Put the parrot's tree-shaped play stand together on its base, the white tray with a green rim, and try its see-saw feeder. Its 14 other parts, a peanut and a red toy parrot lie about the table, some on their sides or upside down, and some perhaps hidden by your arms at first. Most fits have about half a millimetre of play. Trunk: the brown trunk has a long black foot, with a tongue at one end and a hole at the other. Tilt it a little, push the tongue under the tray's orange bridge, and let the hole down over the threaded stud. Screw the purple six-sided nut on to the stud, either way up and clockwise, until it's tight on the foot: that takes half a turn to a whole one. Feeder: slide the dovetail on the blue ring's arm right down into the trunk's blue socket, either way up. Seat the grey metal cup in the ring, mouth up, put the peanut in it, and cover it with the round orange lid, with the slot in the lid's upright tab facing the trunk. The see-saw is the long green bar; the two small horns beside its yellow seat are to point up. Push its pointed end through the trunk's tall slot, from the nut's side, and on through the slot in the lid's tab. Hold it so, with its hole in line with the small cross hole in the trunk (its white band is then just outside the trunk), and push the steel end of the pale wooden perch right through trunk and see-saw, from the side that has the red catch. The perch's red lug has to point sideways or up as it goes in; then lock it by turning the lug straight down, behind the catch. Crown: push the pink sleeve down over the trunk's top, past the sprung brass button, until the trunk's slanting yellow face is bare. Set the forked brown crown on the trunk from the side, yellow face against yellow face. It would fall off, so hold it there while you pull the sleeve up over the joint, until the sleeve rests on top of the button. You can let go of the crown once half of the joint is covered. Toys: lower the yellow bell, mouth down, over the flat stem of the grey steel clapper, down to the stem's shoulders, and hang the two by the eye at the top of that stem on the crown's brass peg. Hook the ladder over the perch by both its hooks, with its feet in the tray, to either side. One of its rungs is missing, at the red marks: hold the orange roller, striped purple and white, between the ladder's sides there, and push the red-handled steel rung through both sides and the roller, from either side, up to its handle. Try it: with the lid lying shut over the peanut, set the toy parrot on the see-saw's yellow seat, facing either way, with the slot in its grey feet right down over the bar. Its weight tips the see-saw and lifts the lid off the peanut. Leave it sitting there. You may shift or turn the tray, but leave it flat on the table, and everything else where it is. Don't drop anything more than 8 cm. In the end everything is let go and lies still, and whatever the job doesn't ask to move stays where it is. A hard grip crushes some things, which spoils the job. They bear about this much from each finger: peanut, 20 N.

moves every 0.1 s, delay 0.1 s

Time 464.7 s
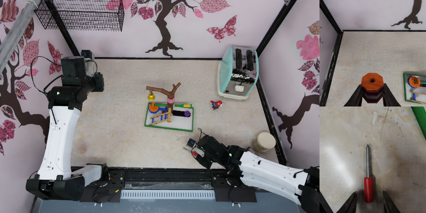C560 R545727313466590526552495585039 L434648371501565576600500500030

R495499502
R496498502
R497499501
R497499501
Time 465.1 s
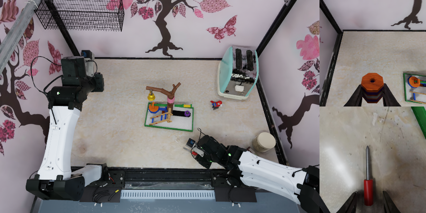C560 R545727313465590526552495585039 L434648371501565576600499500030

R497499501
hold
hold
hold
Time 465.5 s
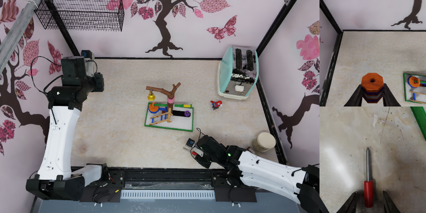C560 R544727314465590527551495586039 L434648371501565576600499500030

R499499500501500501461
R500499500500500501461
R500500500500500500474
R501501500500500500488
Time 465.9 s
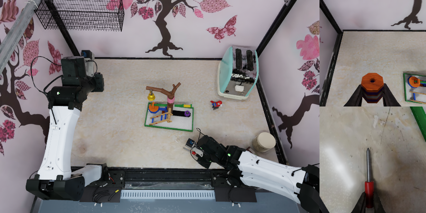C560 R544727314465590527551494586012 L434648371501565576600499500030

R501501500500500500488
R500500500500500500488
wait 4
R500496500 L509508504497504497490
R500492501 L519517508494508493490
R498489501500502500490 L529525511492512489490
R496485501499503499490 L538529510490515486490
R495485502499504500490 L533522506492513488490
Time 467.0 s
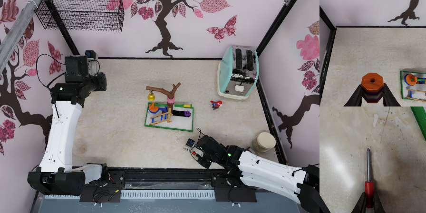C560 R544726313466590527552495585012 L438653374508569572600494495030

R490484503499506500490 L537524503492514487490
R488486503498509500490 L540526501491515485490
R488488503498509499490 L538525500491514486490
R484488506498513500490 L540528500490514485490
